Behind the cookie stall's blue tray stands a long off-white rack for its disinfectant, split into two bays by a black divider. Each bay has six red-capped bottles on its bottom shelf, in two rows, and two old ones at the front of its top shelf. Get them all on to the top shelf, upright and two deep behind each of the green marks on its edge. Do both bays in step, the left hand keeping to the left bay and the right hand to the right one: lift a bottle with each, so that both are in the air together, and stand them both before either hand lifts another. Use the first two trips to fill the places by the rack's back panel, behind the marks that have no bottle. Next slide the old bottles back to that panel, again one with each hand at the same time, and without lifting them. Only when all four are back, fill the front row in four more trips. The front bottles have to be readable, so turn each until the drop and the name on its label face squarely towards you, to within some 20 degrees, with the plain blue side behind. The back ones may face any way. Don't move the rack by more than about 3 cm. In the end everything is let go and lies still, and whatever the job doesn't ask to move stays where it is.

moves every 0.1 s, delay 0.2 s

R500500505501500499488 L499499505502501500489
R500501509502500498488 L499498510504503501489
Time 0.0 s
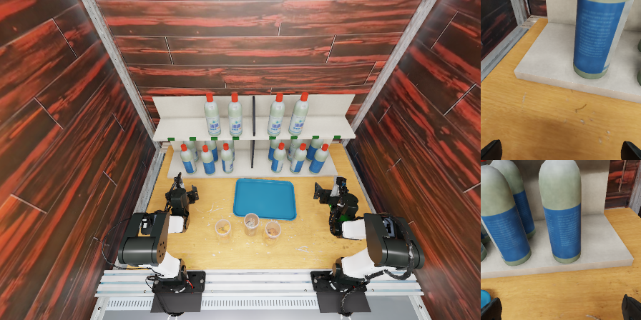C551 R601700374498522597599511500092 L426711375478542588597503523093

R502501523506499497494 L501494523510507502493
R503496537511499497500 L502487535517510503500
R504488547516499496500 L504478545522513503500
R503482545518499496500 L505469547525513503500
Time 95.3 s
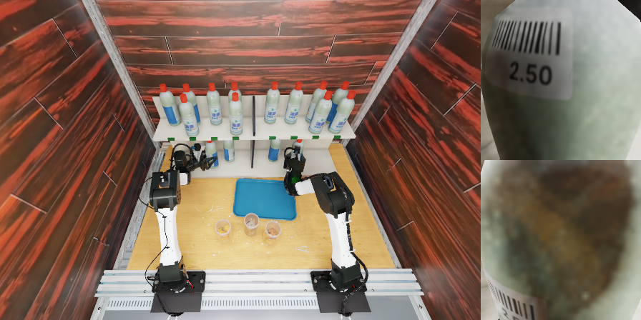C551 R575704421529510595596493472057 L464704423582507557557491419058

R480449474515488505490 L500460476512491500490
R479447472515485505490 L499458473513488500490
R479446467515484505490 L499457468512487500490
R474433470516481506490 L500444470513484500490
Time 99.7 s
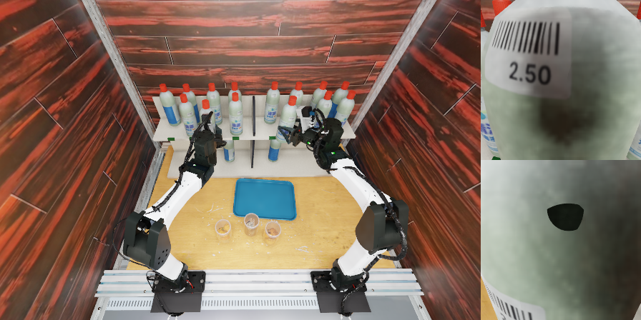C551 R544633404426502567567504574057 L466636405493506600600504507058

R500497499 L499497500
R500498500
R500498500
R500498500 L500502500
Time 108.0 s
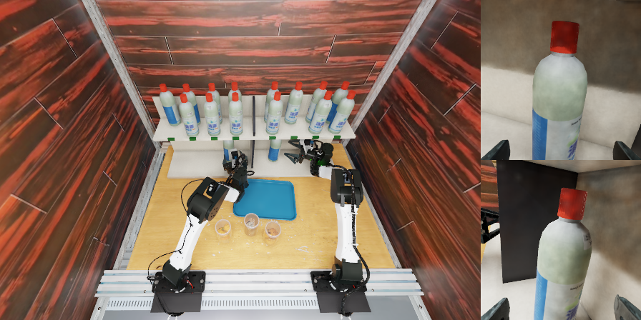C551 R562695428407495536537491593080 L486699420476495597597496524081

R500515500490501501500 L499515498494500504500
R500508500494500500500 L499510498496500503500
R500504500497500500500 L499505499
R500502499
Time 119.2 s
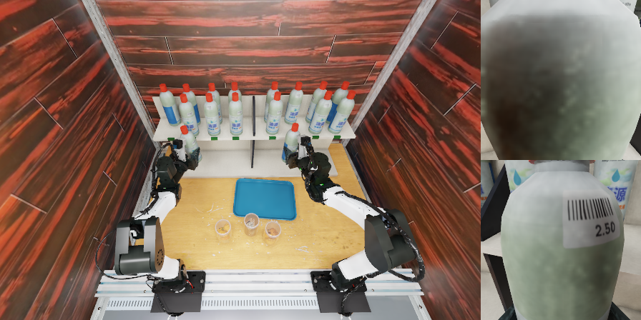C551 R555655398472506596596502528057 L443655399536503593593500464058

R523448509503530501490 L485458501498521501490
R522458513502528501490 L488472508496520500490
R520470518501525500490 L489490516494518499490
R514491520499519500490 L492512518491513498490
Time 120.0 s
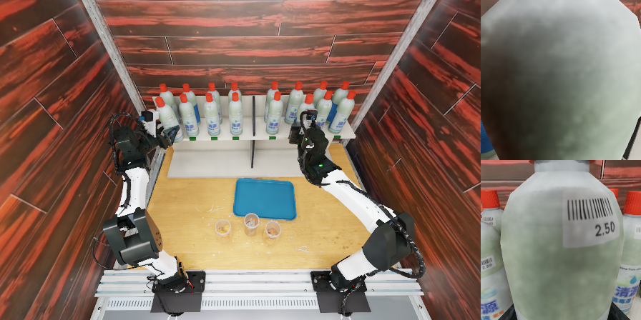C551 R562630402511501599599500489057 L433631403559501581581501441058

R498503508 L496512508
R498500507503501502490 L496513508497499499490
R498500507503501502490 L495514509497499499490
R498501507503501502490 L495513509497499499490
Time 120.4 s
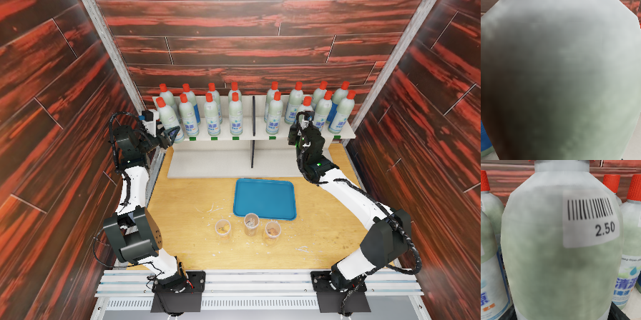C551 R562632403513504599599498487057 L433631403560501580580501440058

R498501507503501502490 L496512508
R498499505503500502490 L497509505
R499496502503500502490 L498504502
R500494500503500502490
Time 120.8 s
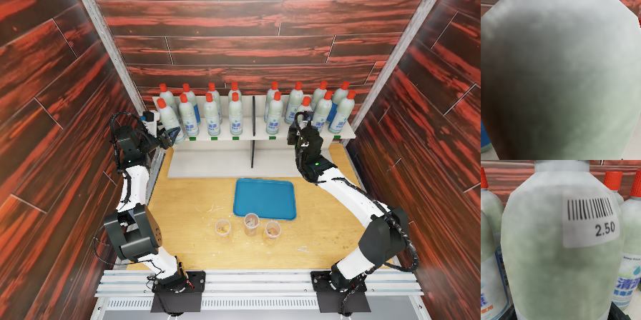C551 R561634405513504599599498487057 L433634405560503580580498440058

R501494499
R500497499
hold
hold
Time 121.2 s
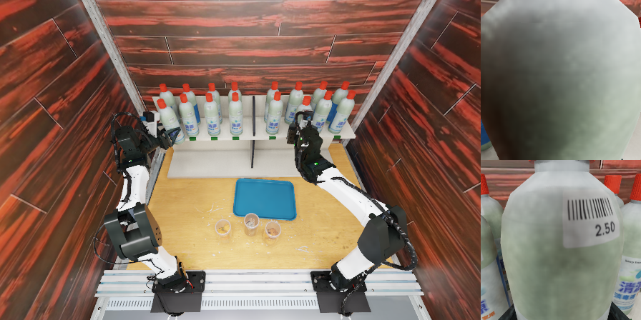C551 R561632405514501599599500486057 L432634405560503580580498440058

hold
R502500504499503499490 L496499503500502500490
R504499508499506499490 L491499507501504500490
R507499518499511499490 L484499518501509500490
R509503527499515499490 L481500527500514500490
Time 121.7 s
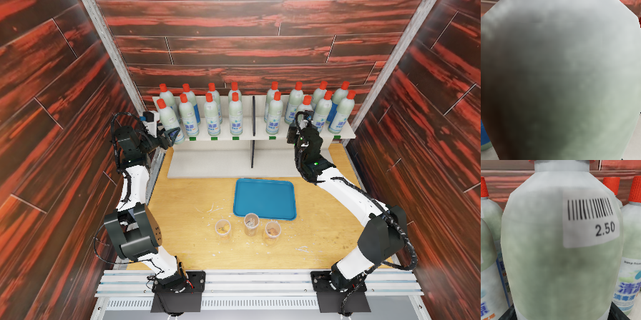C551 R562631405515500599599501485057 L431634405560502580580498440058

R511511531497516498490 L482502530500516500490
R512517531496516497490 L485507527499517499490
R513520527495515497490 L490511521497516498490
R513518524495514497490 L492512518496515498490
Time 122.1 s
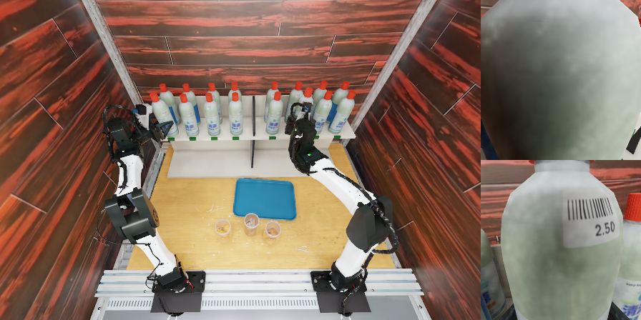C551 R562629414529497596596503471057 L422634417568500573573502432058

R511519518495511497490 L496515512495511498490
R510522513495509497490 L498517507495509497490
R509526508495506497490 L502520501495506497490
R507527506495504497490 L503519500495505497490
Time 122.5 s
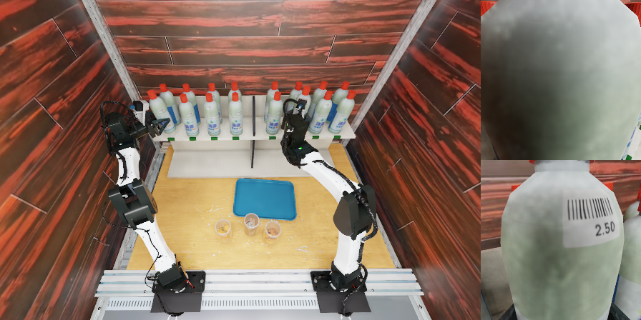C551 R563632420538497592592503462057 L419637423575500566566503425058

R506525505496502497490 L503517500496503498490
R505525504496501497490 L503518500496503498490
R505527504495501497490 L503520501495502497490
R504527505494501497490 L503519502494502497490
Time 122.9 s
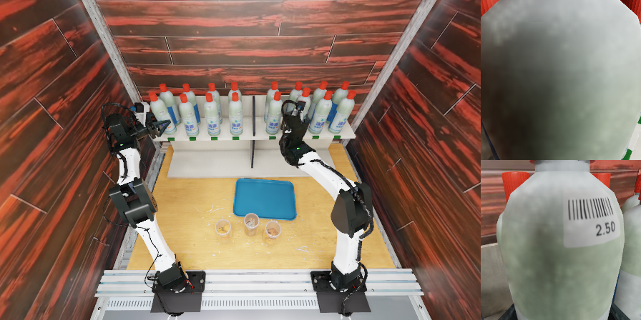C551 R563634421541496591591505459058 L419639423576500564564504424058

R504525505493501496516 L503517502494502497516
R504524504493501496516 L504515501494502497516
R504525504493501496512 L504515501494502497512
R503535505488501494500 L504519501491502495500
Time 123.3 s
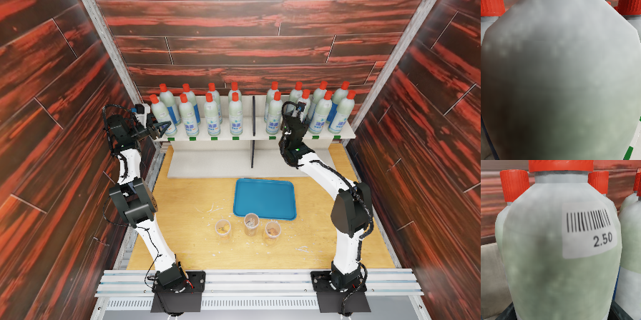C551 R564632421541492591591509460072 L419639423577499564564507424072

R496540500485500492500 L498521496490502495500
R488541494484499492500 L492522491488502494500
R481539482484499492500 L482521482488501494500
R477531470486499493500 L474517474489500494500
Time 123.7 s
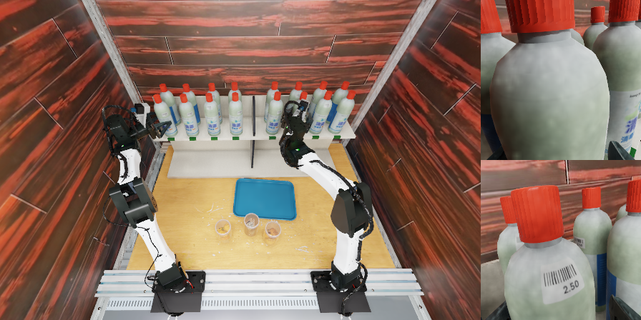C551 R564632421542491590591511459073 L419639422577498564563509423073

R478523459488496493500 L478513468490496494500
R484519455490494494500 L486512466491494495500
R493520466490495494500 L497512474491495495500
R495521470491495494500 L501511472493492495500
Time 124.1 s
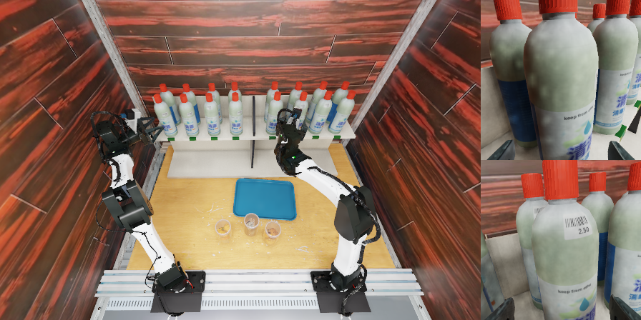C551 R557634410537494593593508463073 L410640413574499568568506427073

R493526470490494493500 L501516468493488494500
R491531470489493492500 L497520466492486493500
R491528472489493492508 L495515469493486494509
R493525477490494493508 L496513475493487495509
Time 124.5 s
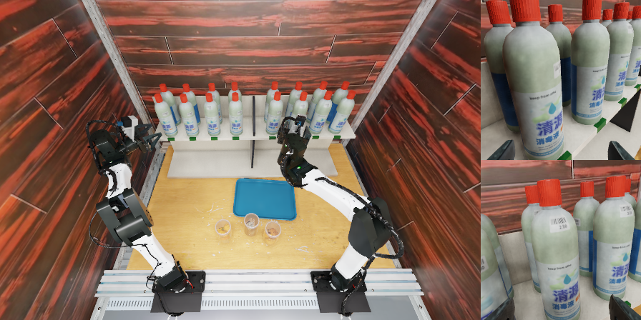C551 R556634399533494594594509468073 L412639402568499573573506432073

R494526481490495492500 L497518480492489494505
R494529486489496492500 L497522486491491493500
R494530489489496491500 L496524490490492493500
R494531491489496491500 L496525492490493492500
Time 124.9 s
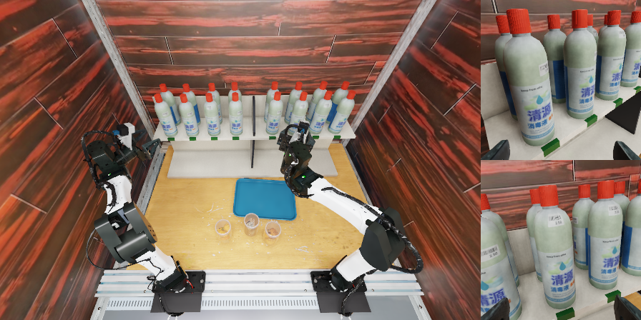C551 R556632392530492595595510471080 L412636393560498580580509440081

R494531492489496491500 L496524492490494492500
R494529493489497491500 L497524492490495493500
R494529493489496491500 L497523493491495493500
R494529495489497491500 L497524496490496493500
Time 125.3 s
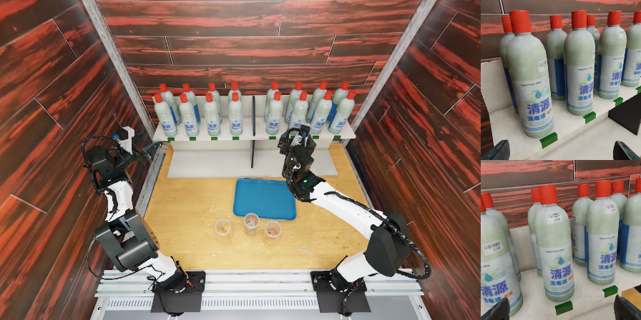C551 R556632389528493596596510473080 L412636389556497583583509444081

R495531495489497491500 L497525496490497492500
R494531496489497491500 L498525496490497492500
R494531496489497491500 L498527497490497492500
R494530498489497491500 L498525499490498492500
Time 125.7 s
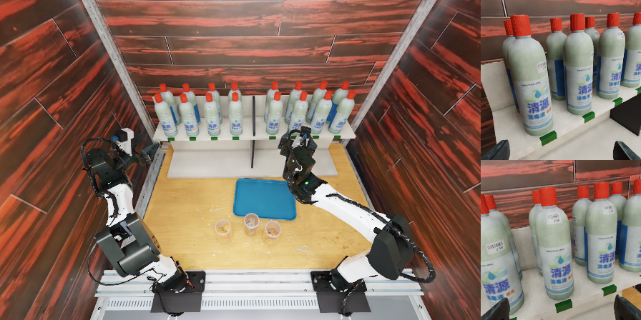C551 R556632387527492596596510473080 L412636387554497584584509446081

R495529499489498491500 L497523501490498493500
R495530500489498491500 L497524502490498492500
R495530500489498491500 L497524502490498492500
R495530500489498491500 L497524502490498492500
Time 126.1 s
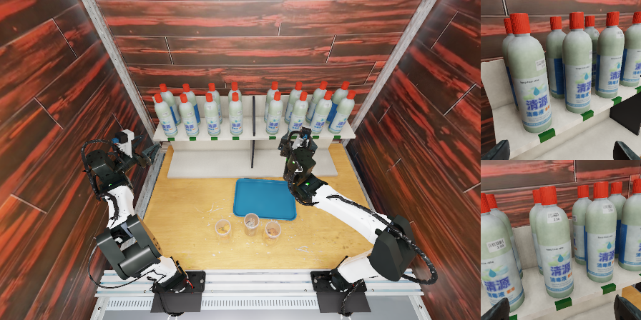C551 R556632387527492596596510474080 L412636386554497584584509447081

R495528500489498491500 L497522501491499493500
R496522500491498492500 L498516501493499494500
R497515501493499494500 L499511501495500496500
R498510501495499496500 L499507501496500497500
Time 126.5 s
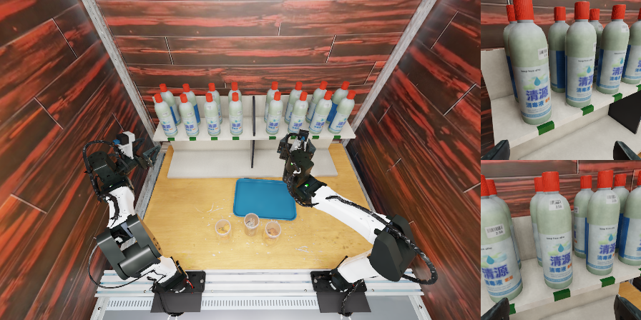C551 R555637386526497597597505475080 L412641386552500585585503448081

R499505500497500498500 L500504501
R500502500
hold
R500498500
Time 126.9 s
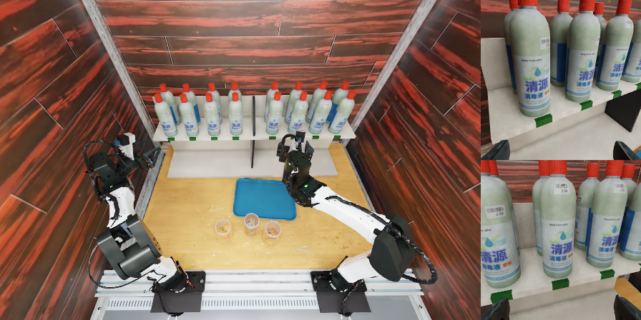C551 R555640386525500597597499475080 L412643386552501585585498448081

R500497500
R500497500
R500497501
R500497501
R500497501
R500497501
R500497501
R500497501
R500497501
R500498501
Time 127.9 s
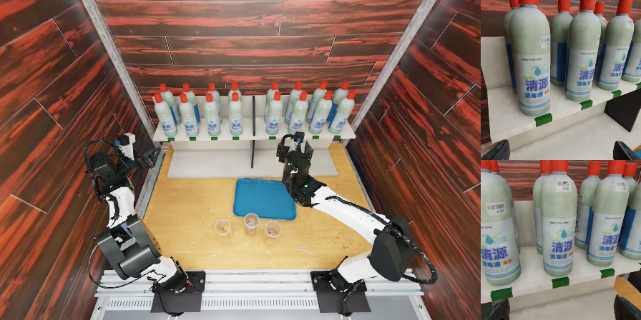C551 R555640386525501597597499475080 L412643387552501585585498448081

hold
L500498500
L500498500
L500498500
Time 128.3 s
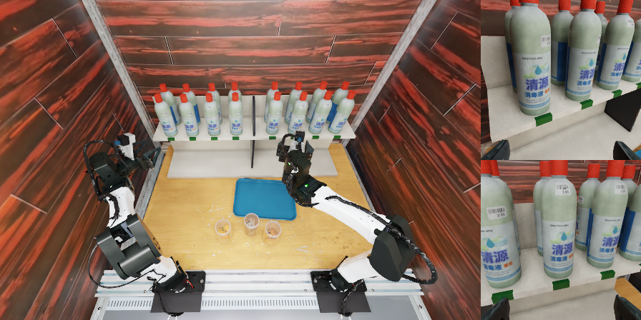C551 R555639386525500597597500475080 L412643387552501585585498448081

hold
hold
hold
hold
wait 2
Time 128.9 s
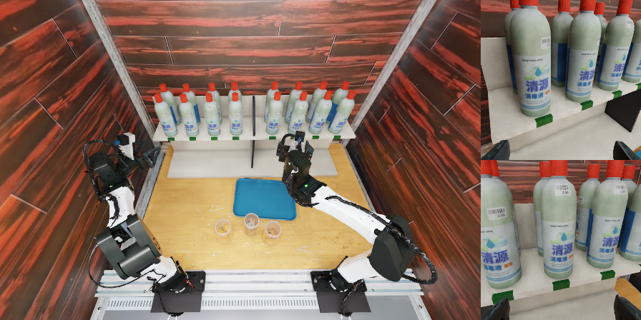C551 R555639386525500597597500475080 L412643387552501585585499448081

hold
hold
hold
hold
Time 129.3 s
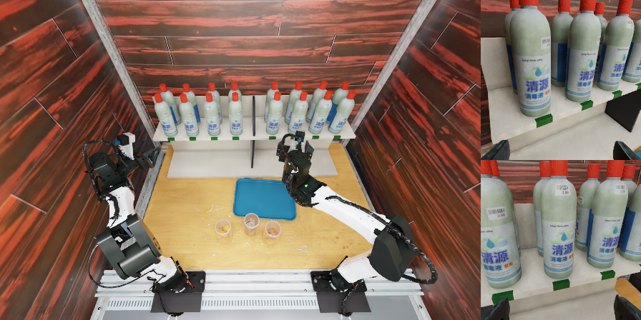C551 R555639387525500597597500475080 L412643387552501585585499448081

hold
hold
hold
hold
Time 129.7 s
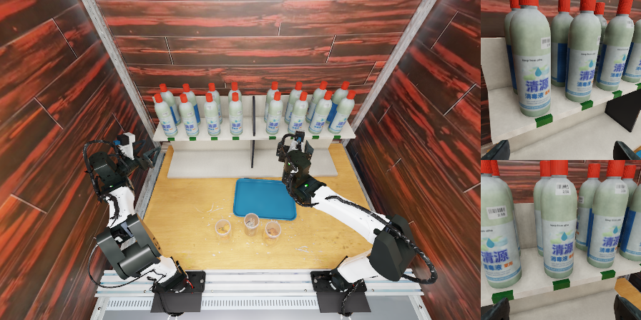C551 R555639387525500597597500475080 L412643387552501585585499448081

done
